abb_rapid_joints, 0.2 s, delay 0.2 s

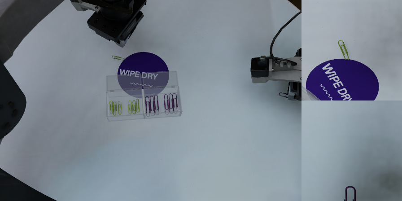R joints 4 89 58 -60 1 -71, 252 -289 59, -2 0 -100, 97 -25 -2, 9. L joints -33 132 125 -81 1 -89, 383 61 90, 2 -1 -100, 83 -56 2, 22. Camera 55 18 567, 36 -2 -93, -4 -100 0
T_ROB_R: MoveAbsJ [3.9,88.6,58.0,-59.7,0.9,-71.4], vmax, fine, tool0;
T_ROB_R: g_MoveTo 8.9;
T_ROB_L: MoveAbsJ [-33.1,132.1,124.7,-80.7,0.9,-88.9], vmax, fine, tool0;
T_ROB_L: g_MoveTo 21.7;

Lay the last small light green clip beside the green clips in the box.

T_ROB_R: g_MoveTo 3.7;
T_ROB_L: MoveAbsJ [-32.4,135.1,126.3,-81.5,0.7,-99.5], vmax, fine, tool0;
T_ROB_L: g_MoveTo 22.0;
